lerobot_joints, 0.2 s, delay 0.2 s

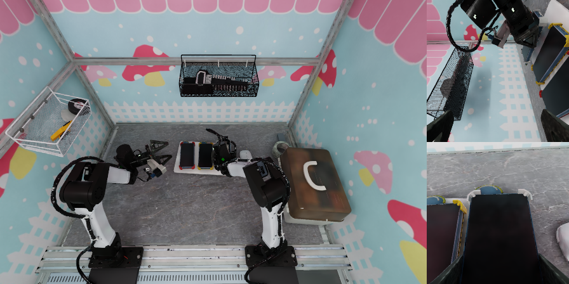R joints 27 115 64 9 22 19, 475 -136 54, 77 -3 -64, -3 -100 0, 79. L joints -3 110 45 65 63 90, 413 135 173, 41 -91 -1, -2 1 -100, 100. Camera -115 -71 896, 63 -1 -78, -1 -100 1
{"right_j1.pos": 26.8, "right_j2.pos": 115.3, "right_j3.pos": 63.6, "right_j4.pos": 8.7, "right_j5.pos": 21.7, "right_j6.pos": 19.0, "right_grip.pos": 79, "left_j1.pos": -3.0, "left_j2.pos": 110.5, "left_j3.pos": 45.2, "left_j4.pos": 64.6, "left_j5.pos": 63.0, "left_j6.pos": 90.4, "left_grip.pos": 100}

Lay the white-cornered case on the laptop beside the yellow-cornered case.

{"right_j1.pos": 26.8, "right_j2.pos": 117.5, "right_j3.pos": 61.6, "right_j4.pos": 12.7, "right_j5.pos": 21.2, "right_j6.pos": 19.0, "right_grip.pos": 69, "left_j1.pos": -3.0, "left_j2.pos": 110.5, "left_j3.pos": 45.2, "left_j4.pos": 64.6, "left_j5.pos": 63.0, "left_j6.pos": 90.4, "left_grip.pos": 100}
